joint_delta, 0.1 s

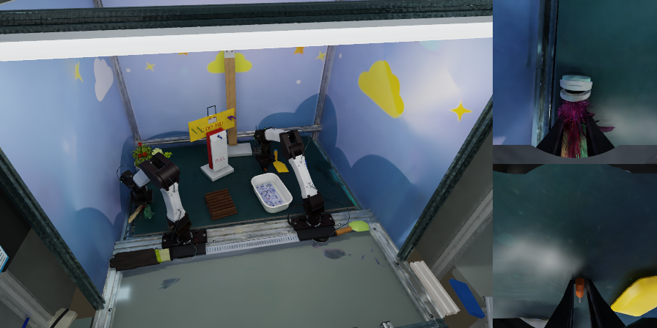R joints 18 138 114 -66 0 -5, 441 -159 15, 1 0 -100, 38 -93 0, 20. L joints 45 91 43 -20 11 40, 251 510 21, 40 13 -91, 8 -99 -11, 29. Camera -795 143 1051, 77 -12 -62, -15 -99 0

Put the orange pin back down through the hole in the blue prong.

R498499496498498498492 L500500500500500500495
